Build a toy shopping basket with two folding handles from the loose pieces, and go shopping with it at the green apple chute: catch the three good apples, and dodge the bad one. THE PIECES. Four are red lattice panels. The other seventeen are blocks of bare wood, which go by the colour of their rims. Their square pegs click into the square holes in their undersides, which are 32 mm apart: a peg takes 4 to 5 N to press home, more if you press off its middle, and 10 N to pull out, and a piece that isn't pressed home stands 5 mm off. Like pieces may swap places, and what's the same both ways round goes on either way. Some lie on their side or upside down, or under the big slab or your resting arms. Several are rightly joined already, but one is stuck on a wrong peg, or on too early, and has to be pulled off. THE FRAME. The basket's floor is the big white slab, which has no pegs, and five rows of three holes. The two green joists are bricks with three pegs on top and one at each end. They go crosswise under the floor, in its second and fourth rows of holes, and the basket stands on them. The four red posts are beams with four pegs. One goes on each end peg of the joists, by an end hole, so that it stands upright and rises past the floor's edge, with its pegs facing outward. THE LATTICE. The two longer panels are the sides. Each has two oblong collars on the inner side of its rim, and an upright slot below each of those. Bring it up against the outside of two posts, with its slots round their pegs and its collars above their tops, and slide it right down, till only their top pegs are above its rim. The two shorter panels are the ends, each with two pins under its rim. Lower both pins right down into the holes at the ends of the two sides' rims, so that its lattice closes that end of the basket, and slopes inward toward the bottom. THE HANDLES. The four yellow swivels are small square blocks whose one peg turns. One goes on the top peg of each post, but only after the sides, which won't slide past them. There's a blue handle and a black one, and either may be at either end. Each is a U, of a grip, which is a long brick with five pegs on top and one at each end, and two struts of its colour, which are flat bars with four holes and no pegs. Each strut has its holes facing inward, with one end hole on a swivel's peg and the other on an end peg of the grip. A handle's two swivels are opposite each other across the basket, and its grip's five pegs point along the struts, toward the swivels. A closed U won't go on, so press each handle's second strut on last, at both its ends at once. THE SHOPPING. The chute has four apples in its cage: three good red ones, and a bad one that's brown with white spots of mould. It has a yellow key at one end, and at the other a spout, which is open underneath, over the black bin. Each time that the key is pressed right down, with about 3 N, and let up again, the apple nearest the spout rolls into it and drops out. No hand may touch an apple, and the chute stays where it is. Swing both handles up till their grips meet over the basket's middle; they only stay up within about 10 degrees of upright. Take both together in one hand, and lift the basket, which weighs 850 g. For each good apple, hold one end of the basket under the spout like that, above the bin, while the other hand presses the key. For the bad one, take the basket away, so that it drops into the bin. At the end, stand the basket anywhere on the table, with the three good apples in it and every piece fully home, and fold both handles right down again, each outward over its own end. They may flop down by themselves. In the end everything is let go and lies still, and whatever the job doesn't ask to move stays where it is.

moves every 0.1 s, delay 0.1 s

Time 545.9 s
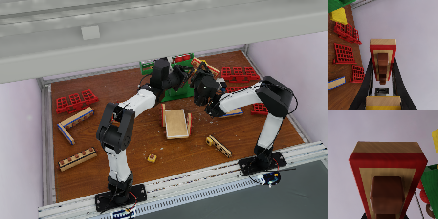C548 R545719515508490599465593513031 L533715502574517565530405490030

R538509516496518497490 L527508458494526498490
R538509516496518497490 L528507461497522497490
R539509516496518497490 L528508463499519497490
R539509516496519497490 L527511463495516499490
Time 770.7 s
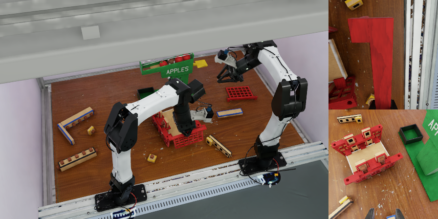C548 R562725500424565500502503600024 L529748444518598497526493404012

R493500481498485514500 L491514513499488514490
R492500482496489512500 L490509512500490511490
R493500484494492510500 L489507509500492510490
R493501485493494509500 L489506508500493509490
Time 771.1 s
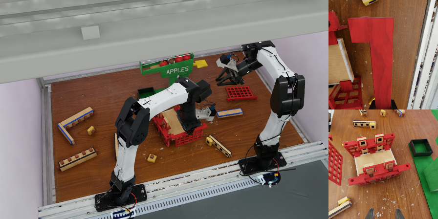C548 R561727497419558490486498599024 L532753450509600499536496407012

R494500486492495507500 L489506507500493509490
R494499488492497506500 L488505504500494508490
R495498489492498505500 L488504503500495507490
R496498490492499504500 L488504503500495507490
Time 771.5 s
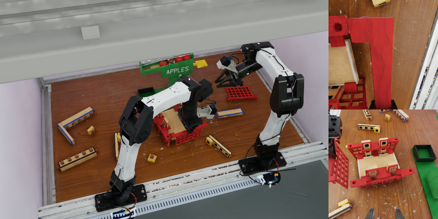C548 R560728496417554487482497598024 L532754453507600500540497408012

R497497491492499504500 L489504505500495507490
R497497491492499503500 L489505505500495507490
R497497491492499503500 L489504502499496506490
R496497491492500503500 L489503499499497506490
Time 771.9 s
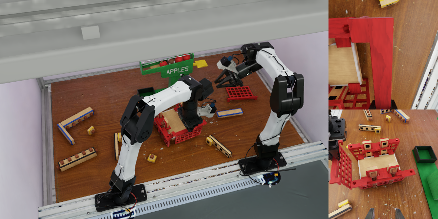C548 R560728496417554486482496598024 L532755455505600501542499409012

R497497492492500503500 L489502498499497505490
R497497492492500503500 L490502497499498505490
R497497492492500503500 L490502497499498506490
R497497492492500503500 L489502496499498506490
R497497492492500503500 L489502497499498506490
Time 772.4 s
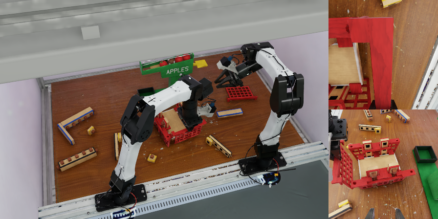C548 R560728495417554486481496598024 L532755455505600501543499410012

R497497492492500503500 L489503496498498505490
R496497492492500503500 L489503496498498505490
R496497492492500503500 L489503496498498505490
R497498493492500502500 L490503496499498506490
R498498493493500502500 L490503495499498506490
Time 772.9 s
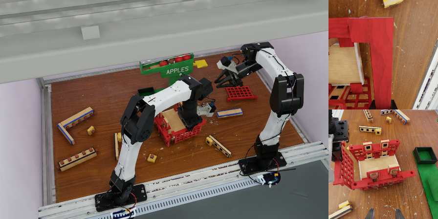C548 R560727495416553486481497598024 L532755456505600501543499410012

R498499494493500502500 L491503495498498505490
R498498494493500502500 L491502495498498505490
R499499494494500502500 L492502495498499504490
R499499494494500501500 L492502496499499504490
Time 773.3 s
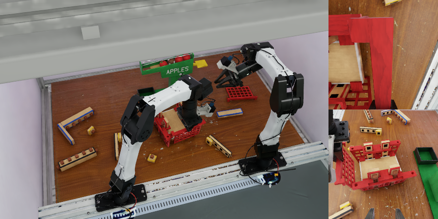C548 R560728495416552485481498598024 L531755456504600501544500410012

R498499494494500501500 L493502496499499504490
R498498494494500501500 L493502496499499504490
R499499494494500501500 L493502496499499504490
R499499495494500501500 L493502496499499504490
R499499495494500501500 L493502496499499504490
R498499495494500502500 L493502496499499504490
R498498495495500502500 L495502497499499503490
R498498495495500502500 L496502497
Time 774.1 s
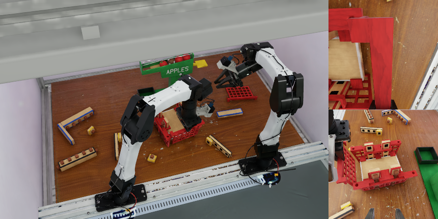C548 R560728495416552485481499598024 L530755455502600501544500410012

R498498495495500501500 L498502498
R498498495495500501500 L498502498
R498498495495500501500 L498502498
R499498495495500501500 L497504500
R499498495495500501500 L497506502498500501490
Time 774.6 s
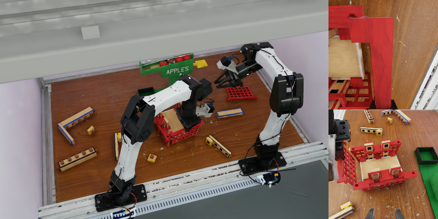C548 R560728495416552485481499598024 L530755455501600501545501411012

R499498496495500502500 L496509504497500500490
R498498496496500502500 L495511506497500500490
R498498497496500502500 L496510506
R498498496497500501500 L497510505498501499490
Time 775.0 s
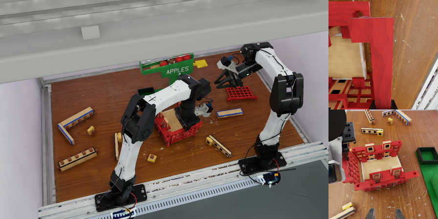C548 R560728494416552484481500598024 L528757457500600500546500411012

R499498497497500501500 L499511504497501499490
R499499497497500501500 L498511504497501499490
R499499497497500501500 L499511504497501499490
R499499497497500501500 L499510503497501498490
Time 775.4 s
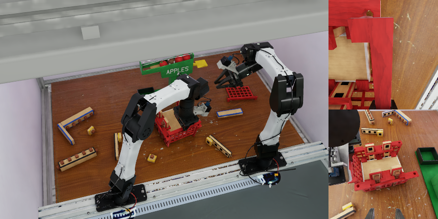C548 R560728494416552484481500598024 L527759459500600500547500412012

R499499497497500501500 L500508501497501498490
R499499497497500501500 L501507500497501498490
R499499497497500501500 L501506499
R499499497497500501500 L501505499
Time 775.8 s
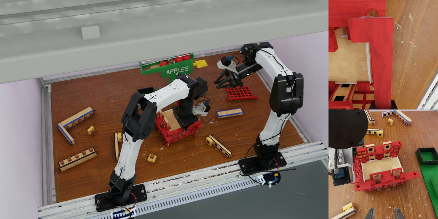C548 R560727494416551484481501598024 L527760460500600498547498412012

R499500498 L501504499
L501504499
L501504499
L501504499
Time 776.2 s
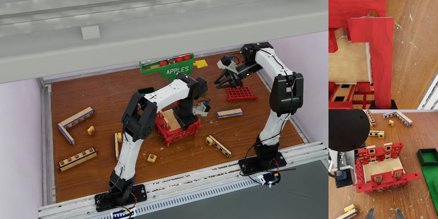C548 R559727494415550483481502598024 L527760460500600498547498412012

L501504498
L501504498
L501502498
hold
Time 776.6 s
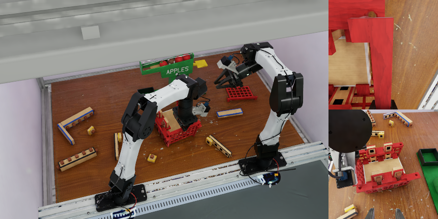C548 R559727494415550483481502598024 L527761460502600497547497412012

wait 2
L501503499
L501506499500501501490
L501509499
L501510499501500501490
L501509500
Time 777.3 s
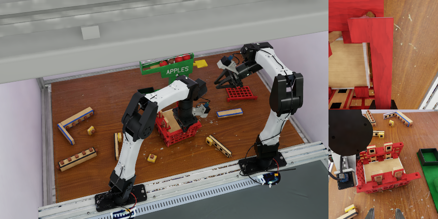C548 R559727494415550483481503598024 L527762460501600496546496411012

L500508500
L499508500503500501490
L500507500503500501490
L500506501503500501490
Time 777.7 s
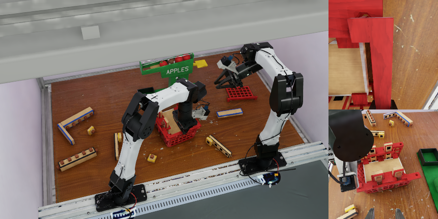C548 R559727494415550483481503598024 L527766460502600496546496411012

L500500500500500500490
L500500500
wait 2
R504505505502501497521
R508510511503502494521
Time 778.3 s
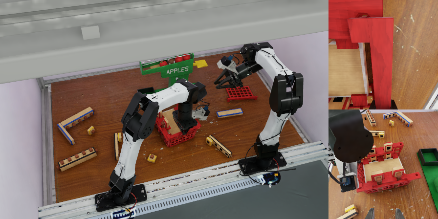C548 R559727494415550482481503598029 L527766459502600496546496411012

R516518520506503489512 L502500500501500500516
R523525529508503484500 L501500501501500500516
R521521527509503486500 L500500501501500500513
R525519530512502485500
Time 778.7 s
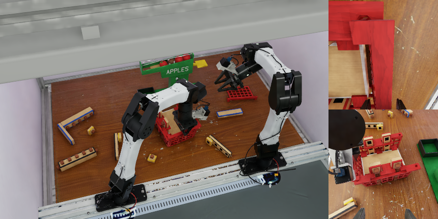C548 R562733497419556483483505598045 L527766460502600497546496411027

R529518531513502483500
R531518533514502482500
R535521535513502481500
R538522534513502480500
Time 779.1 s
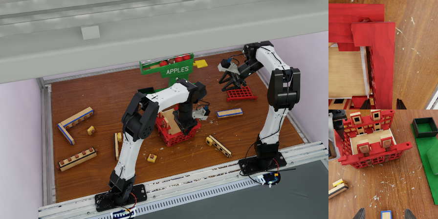C548 R569739504427567489486502599045 L528766460502600497546496411027

R539521535513501480500
R541520534512501479500
R543519534512501479500
R544519533511501479500
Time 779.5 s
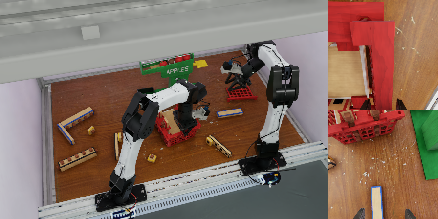C548 R578746512439579494488498599045 L527766460502600497546496411027

R547519532511501478500
R548518532510500478500
R549518531510500478500
R538511525509500483500
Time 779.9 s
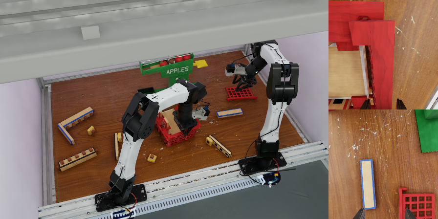C548 R589753518453588499490496599045 L527767460502600497546496411027

R539511523508500482500
R542511524507500481500
R549515527507501479500
R541511523506501483500
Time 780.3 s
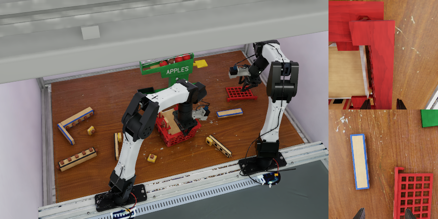C548 R598757523465594502490494599045 L527767460502600497546496411027

R542512521506500483500
R543511521506500483500
R545513522506500482500
R538510519505500484500
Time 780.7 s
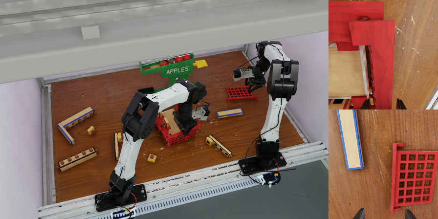C548 R607763526477597503490495599045 L527767460502600497546496411027

R534508517505499486500
R531507515505499487500
R531507514505500488500
R529508512504500489500
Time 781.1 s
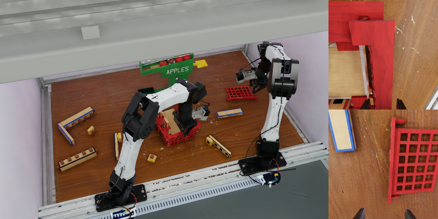C548 R614767529486599504490494599045 L527767460502600497546496411027

R524507509503500490500
R521508507502500491500
R520508505501500492500
R520508505501500492500
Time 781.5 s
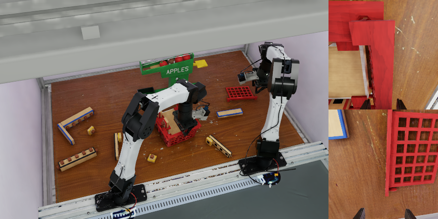C548 R617768531491599506490493599045 L527767460502600497546496411027

R520508505501500492500
R520508505501500492500
R518506504501500493500
R516504504501500494500
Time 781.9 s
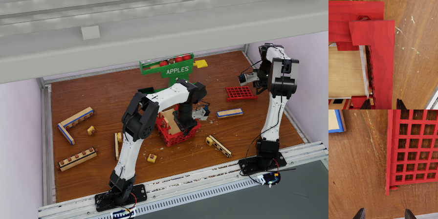C548 R619770531493600506490494599045 L527767460502600497546496411027

R515503503501500494500
R514502503501500494500
R514502503501500495500
R513502503501500495500
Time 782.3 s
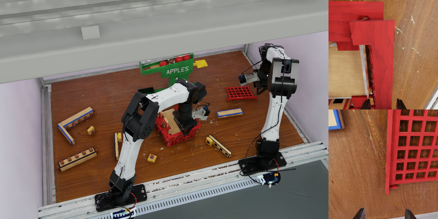C548 R620771531494600506490494599045 L527766460502600497546496411027

R513502503501500495500
R513502503501500495500
R513502502501500495500
R513502502501500495500
R511501502500500496500
R509501502500499496500
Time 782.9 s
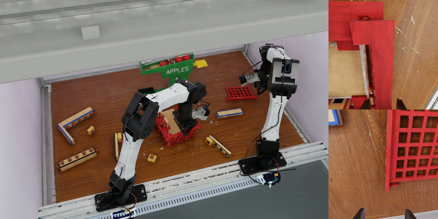C548 R621771531496600506490493599045 L527766460502600497546496411027

R509500502501499496500
R508499503501499497500
R508499503501500497500
R508499502501500497500
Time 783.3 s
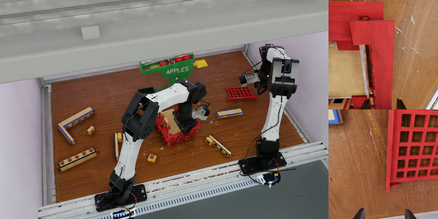C548 R621772531496600506490494599045 L527766460502600497546496411027

R508499503501500497500
R508499503501500497500
R508499503501500497500
R508499503501500497500
R508499503501500497500
R507499502
R505498503
R502498502
R501498502
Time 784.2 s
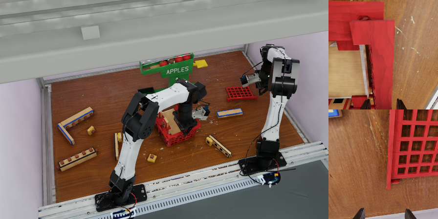C548 R623772531498600505490494599045 L527766460502600497546496411027

R501498502
R501502504
R500506505502501499500
R500512505
R500518504
R499523503
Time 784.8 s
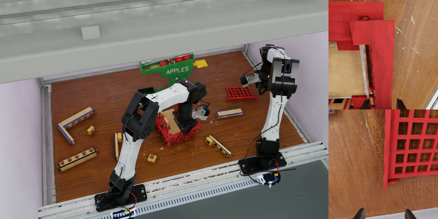C548 R623773533499600507490493599045 L527766460502600497546496411027

R499523503
R498517503
R498513503
R498511502
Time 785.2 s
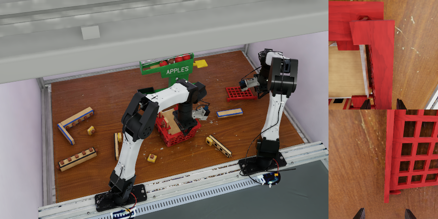C548 R624780533499600507490493599045 L527766460502600497546496411027

R498512501
R498513500
R497513500
R497510500
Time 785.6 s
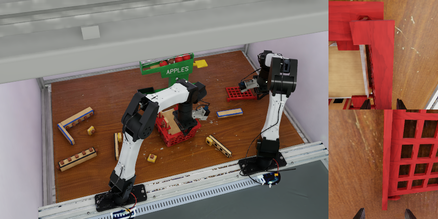C548 R624783534499600507490493599045 L527766460502600497546496411027

R497508500
R498508500
R498507499
R498506498
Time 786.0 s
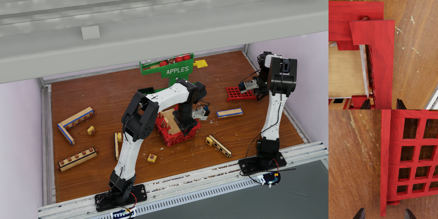C548 R624784534499600508490492599045 L527766460502600497546496411027

R497504498
R497503498
R497503497
R498503497
R498503497
R498503497
R497503497
R497503497
R497503497
R497503497
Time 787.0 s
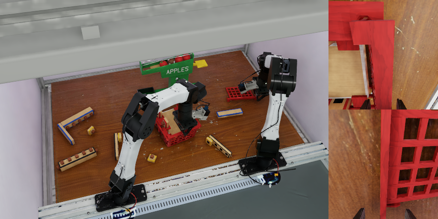C548 R624785534499600508490492599045 L527766460502600497546496411027

R498502498
hold
hold
hold
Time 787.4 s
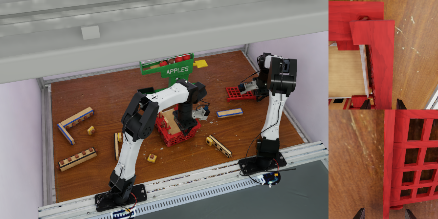C548 R624786534499600507491493599045 L527766460502600497546496411027

R499500500500500500460
R499500500500500500460
R499500500500500500475
R499500500500500500495
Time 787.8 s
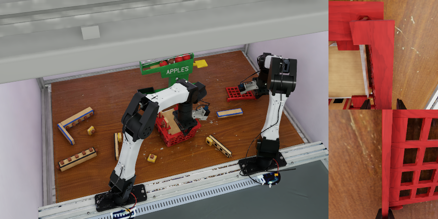C548 R624786534499600507491493599005 L527766460502600497546496411027

R499500500500500500495
R499500500500500500495
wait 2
R499496500
R499491500
R500484500
R500477501
R500472503
R500468505
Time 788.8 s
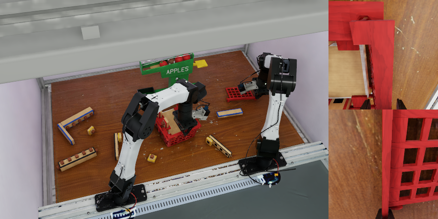C548 R623785533499600505491495599005 L527766460502600497546496411027

R500472504
R500477503
R500480502503500500495
R501480504504500500495
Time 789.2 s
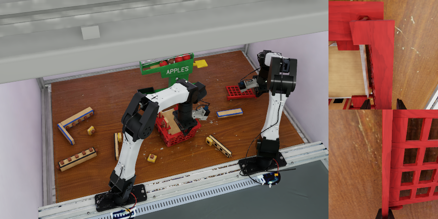C548 R623782533499600504491496600005 L527766460502600497546496411027

R501480506504500499495
R501480506505499499495
R501480506505499499495
R501481506505499500495
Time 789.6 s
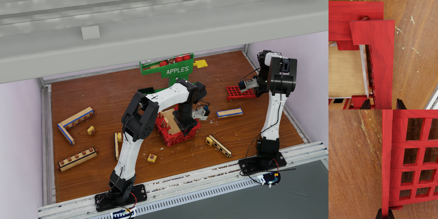C548 R623782532500600503491497600005 L527766460502600497546496411027

R501481506505499500495
R500481506505499500495
R500481506505499500495
R501481506505499500495
R501481506505499500495
R500481506505499500495
R501481506505499500495
R501481506505499500495
R500481506505499500495
R500481506505499500495
R500481506505499500495
R501481506505499500495
R500481506505499500495
R500483506504500500495
R500486505504500500495
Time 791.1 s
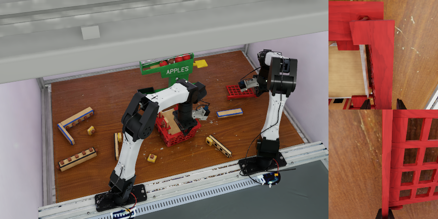C548 R623781533500600505491495600005 L527766460502600497546496411027

R500487505503499500495
R500488504503499500495
R500488504503499500495
R500488504503500500495 L504486503501500498500
R500488504503500500495 L507472507503500495500
R501488504503499500495 L508463508506502496500
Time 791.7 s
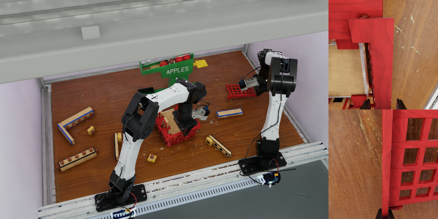C548 R623780533500600505491495600005 L527765460502600497546496411027

R500488504503499500495 L507461507508505497500
R492486503503498502495 L504466503510510501511
R484483502503497503495 L505470501513514504511
R471479498503495506495 L505475501515516506506
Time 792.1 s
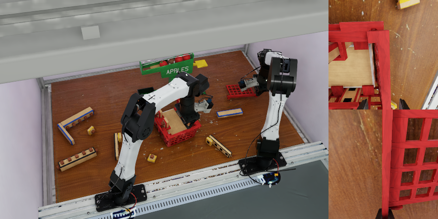C548 R623780533500600505491495599005 L530755461505600504541502409034

R461475496504494509495 L504477503517516506500
R468477496503496509495 L502481506514512504500
R466479491502496510495 L501483508513511504500
R465481486500495511495 L501485507513510504500
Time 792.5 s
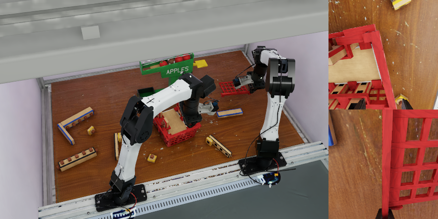C548 R613775533495600507485492598005 L531750460501599516526515405037

R461481484499494512495 L503486506513511505500
R457479480499493513495 L505485505514511504500
R456479478498494514495 L505486505514511505500
R458479477497494513495 L504487506514511505500
